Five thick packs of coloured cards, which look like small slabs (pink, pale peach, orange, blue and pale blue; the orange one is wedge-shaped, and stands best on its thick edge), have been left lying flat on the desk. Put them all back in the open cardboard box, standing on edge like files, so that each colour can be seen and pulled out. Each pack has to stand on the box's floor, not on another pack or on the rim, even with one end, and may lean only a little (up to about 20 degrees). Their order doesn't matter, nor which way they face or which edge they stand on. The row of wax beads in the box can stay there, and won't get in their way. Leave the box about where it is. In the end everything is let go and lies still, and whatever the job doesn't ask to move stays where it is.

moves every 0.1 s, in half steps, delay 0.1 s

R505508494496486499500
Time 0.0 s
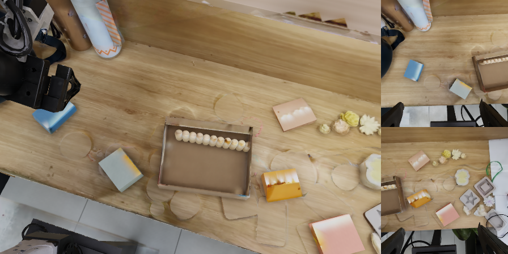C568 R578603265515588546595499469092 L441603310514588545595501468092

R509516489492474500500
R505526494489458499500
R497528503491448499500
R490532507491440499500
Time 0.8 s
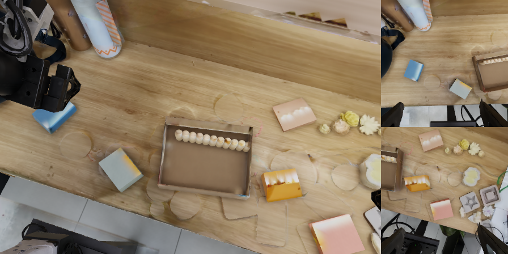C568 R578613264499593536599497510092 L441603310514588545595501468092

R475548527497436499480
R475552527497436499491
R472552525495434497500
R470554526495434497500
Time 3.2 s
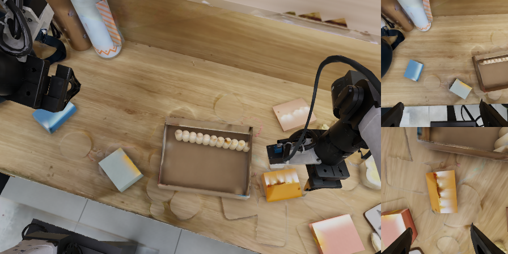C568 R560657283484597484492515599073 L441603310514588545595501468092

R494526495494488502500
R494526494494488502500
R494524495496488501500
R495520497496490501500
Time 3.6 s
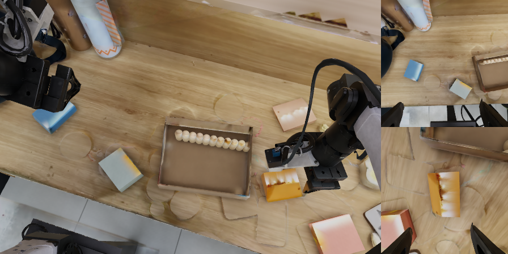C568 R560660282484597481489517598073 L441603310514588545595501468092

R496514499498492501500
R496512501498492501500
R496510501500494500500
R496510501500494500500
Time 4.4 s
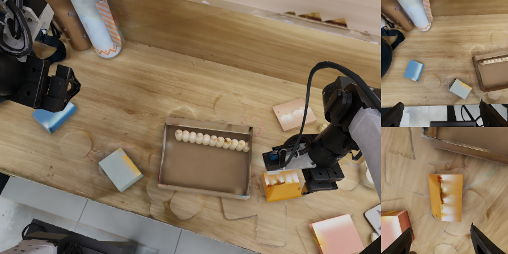C568 R560661282485597480486518597073 L441603310514588545595501468092

hold
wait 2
R505510503498502501500 L502508499498502492500
R509518503 L502514499495502483500
R509538503492502502500 L508512493497506476500
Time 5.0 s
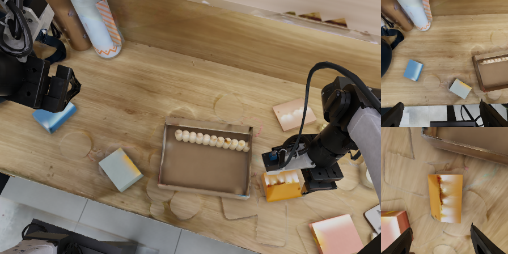C568 R559662282485597480485518597073 L441604310515589544595500469092

R508550500488502502500 L513504488502508472500
R506554498486502502500 L522508491503510470500
R506548498488502502500 L528512495503512470500
R506536498492502502500 L534520500501512468500
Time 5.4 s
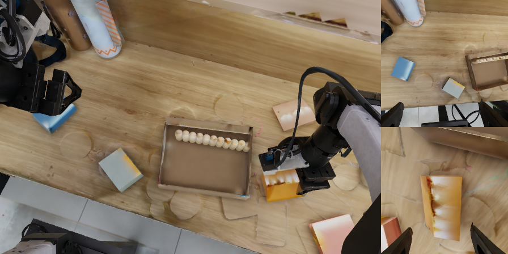C568 R560672283484595473484525596073 L442608309527587541594486469092

R506526498494502502500 L539528503499512469500
R506512498 L549536508494512468493
R506504500 L557544509490514469493
R506500500 L550534507490512474500
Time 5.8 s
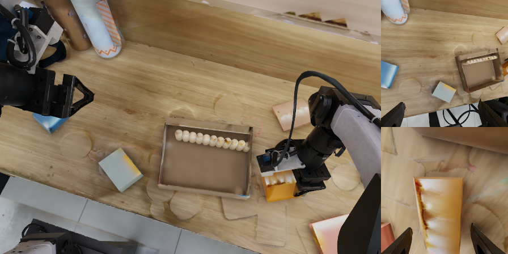C568 R560675282483594470484527595073 L447615311540584536590472466086

R506500500500502500460 L552534507490510474500
R506500500500502500460 L557530507493508471500
R507500502500502500460 L563532506492506467500
R506500505500502500460 L566532504487506466500
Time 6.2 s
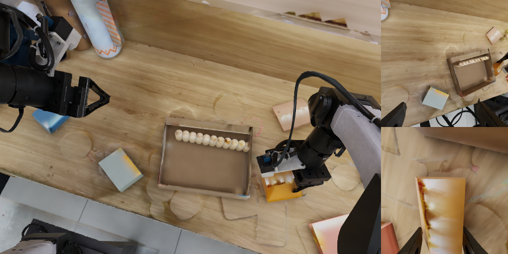C568 R560675282484594469484528595047 L453622313550581531585461464086

R506500505500502500460 L568530504487506466500
R504502505502502499460 L569528506487506466500
R513474515508508500490 L565524501487504466500
R522446523514512498490 L561520500486504469500
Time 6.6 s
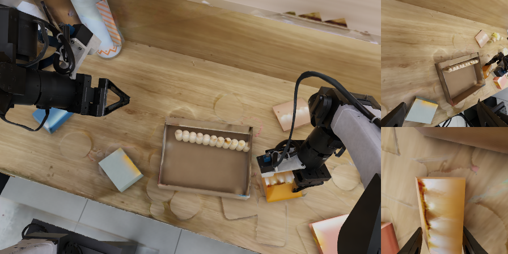C568 R560675282483594470484528595047 L462628315561574527578449464086

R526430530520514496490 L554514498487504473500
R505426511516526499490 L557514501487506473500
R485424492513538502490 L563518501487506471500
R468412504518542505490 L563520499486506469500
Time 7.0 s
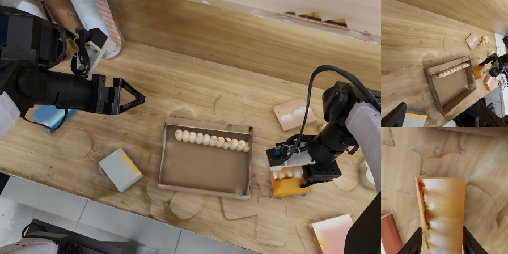C568 R564668285482596478495521598014 L470632317570568523571439465086

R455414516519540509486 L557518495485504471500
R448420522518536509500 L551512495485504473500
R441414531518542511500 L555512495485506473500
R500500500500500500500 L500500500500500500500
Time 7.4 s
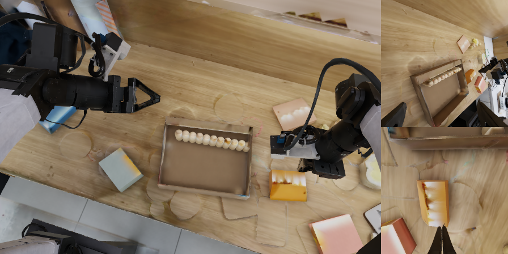C568 R560660287477597488512515598000 L477636319577560521563430467086

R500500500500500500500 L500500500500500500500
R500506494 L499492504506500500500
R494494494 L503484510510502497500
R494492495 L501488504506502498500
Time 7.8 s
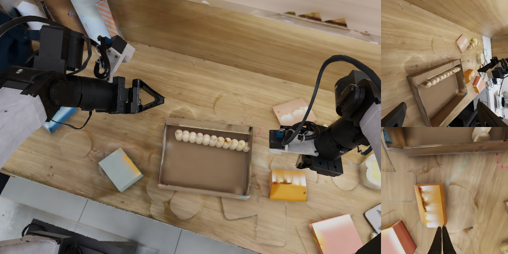C568 R561661287477597488512515598000 L477637318577561519564430469086

R494494495 L503488503506502498500
R519466473503500497540 L503488503506502498500
R544440453506502494540 L503488503506502498500
R547454448508498491540 L501488504506502498500
R534474460510494491533 L501488504506502498500
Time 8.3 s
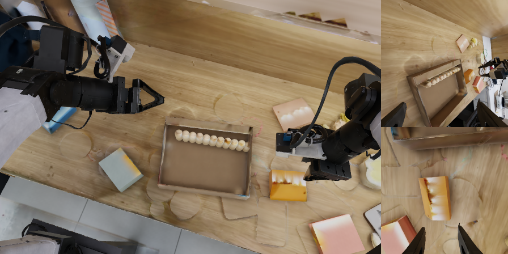C568 R566657283478597490515514598049 L477637318577561519564430469086

R513496473505490494523 L503488503506502498500
R497506484499490498507 L503488503506502498500
R491504490499492498500 L503490501
R486504494497492499500 L503490501
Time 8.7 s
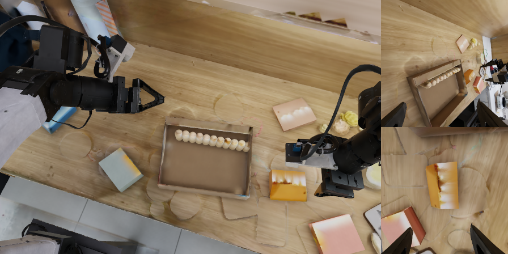C568 R568658280480597489512514598072 L477637318577561519564430468086

R484506495496492499500 L503490501
R480508496496492501500 L503492501
R478514496494492502500 L501492502
R477514495492492502500 L500496500
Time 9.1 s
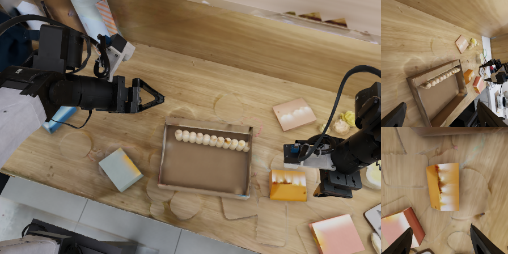C568 R567659280480597487510515598072 L477636318577560520563430467086

R480512496494494502500
R484506497496494501500
R486502496
R486502496
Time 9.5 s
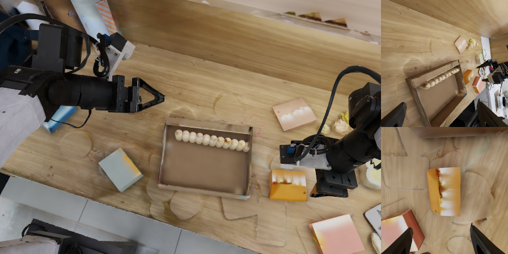C568 R566661280480597485509517598072 L478636318577560520563430466086

R486502496
R488502495
R490500495
R495500497
hold
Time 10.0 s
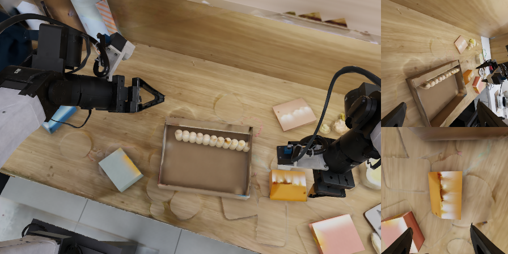C568 R564661280480597484507518598072 L478636318577560520563430466086

hold
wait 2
R503510501498500501500 L506506505497500490500
R503522503 L513510508493502483500
R503542501490500503500 L528520502485506478500
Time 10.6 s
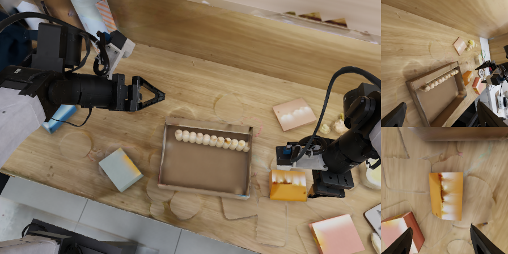C568 R564662280480597484507517598072 L479633320580556522560430462086

R501558497485500505500 L540538494475508474500
R501562497483500505500 L551550490471510474500
R502556499487500504500 L560552485468510472500
R502542499490502503500 L560552485466510473500
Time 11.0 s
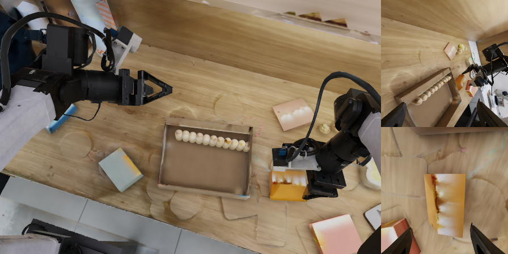C568 R564671280477594476506526596072 L486635323588544518548422459086

R503530501494502502500 L553552488463508474500
R502518499 L546550488462506478500
R502510499 L547550483463504482500
R501506497498502501460 L516544491465496488500
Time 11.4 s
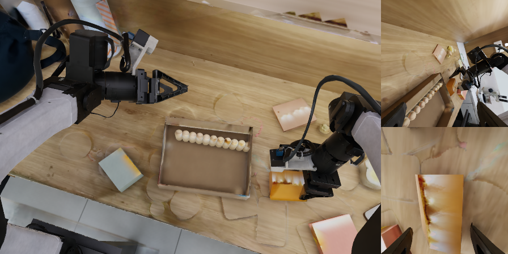C568 R564674280477594475506527596072 L494638325594532512534415460086

R502506499498502501460 L482540503467490496500
R502506499498502501460 L476538503473490500500
R502506499498502501460 L482534502479492500500
R502506499498502501460 L492534496480496502500
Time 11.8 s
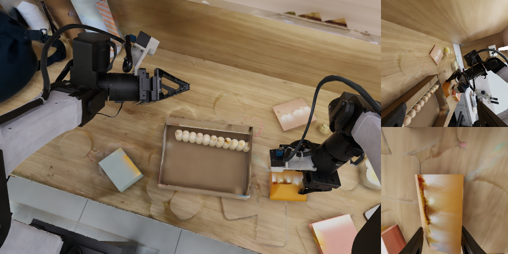C568 R564674280477594475506527596045 L493639326594530512533412467086

R502504499498502501460 L494534494482496502500
R511478507504506499490 L494534495484498501500
R519450515510510499490 L494534494484498501500
R524430524516514497490 L494528495486498502500
